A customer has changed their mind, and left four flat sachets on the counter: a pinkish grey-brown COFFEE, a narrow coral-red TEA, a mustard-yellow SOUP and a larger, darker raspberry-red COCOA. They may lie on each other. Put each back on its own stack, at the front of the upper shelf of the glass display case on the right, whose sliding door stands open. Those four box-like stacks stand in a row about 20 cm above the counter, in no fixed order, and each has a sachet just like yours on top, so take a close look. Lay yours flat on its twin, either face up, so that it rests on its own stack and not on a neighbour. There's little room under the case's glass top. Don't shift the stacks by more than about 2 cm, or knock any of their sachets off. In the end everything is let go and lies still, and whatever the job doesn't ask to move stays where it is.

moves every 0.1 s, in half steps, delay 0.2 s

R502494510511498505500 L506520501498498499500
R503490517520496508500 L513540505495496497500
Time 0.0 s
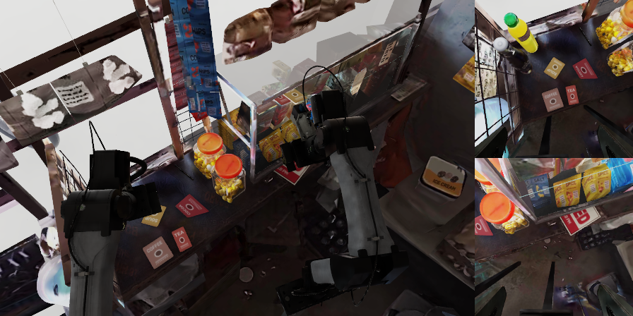C555 R536670369482590541594504535092 L433669333485588544595501531093

R502478530541492516500 L527576509491492495491
R504466536555488524500 L535596511492486494491
R501462537562484527500 L539616507490482493489
R496464534561480529500 L538618506490478493493
R490470533561476529500 L538618506488476492490
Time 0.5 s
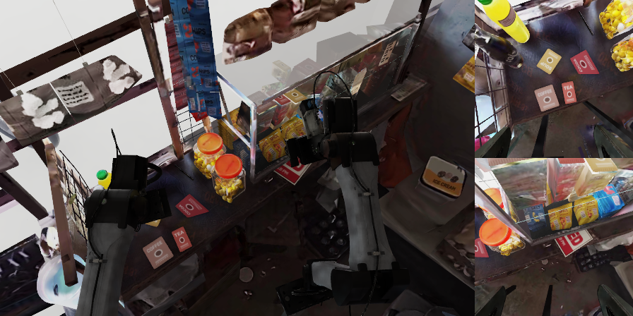C555 R539668377476574562594502534092 L438685335487592537595501532083

R488470532561474529500 L538620508488476494493
R485472528559474530500 L537626510486478493491
R486474527554474530500 L536628509485478494494
R485484517539478529500 L520616508490482497500
R486492509526480524500 L511608510495486497500
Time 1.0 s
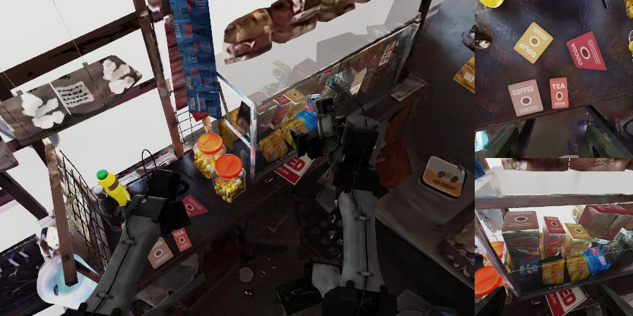C555 R541659390459524588590495543092 L448714337489596526591499542067

R488498501509486518500 L501584507496490498500
R492502498501490512500 L498568504497494501500
R495502497498494508500 L497538501
L496518498
L497504501
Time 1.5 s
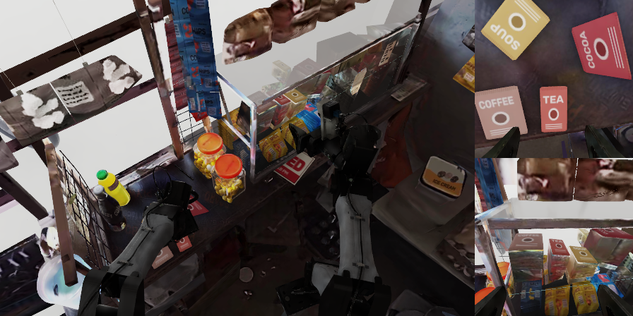C555 R539658391451510587587499549092 L449731339489597523588499547067

L496502503
L496502503
L496502503
hold
hold
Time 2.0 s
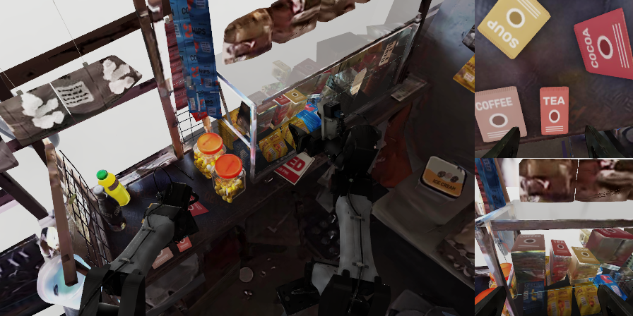C555 R539658391450509586587500550092 L449732339489597523588499547067

hold
hold
hold
hold
L498520508500502500495
L497538514500502500495
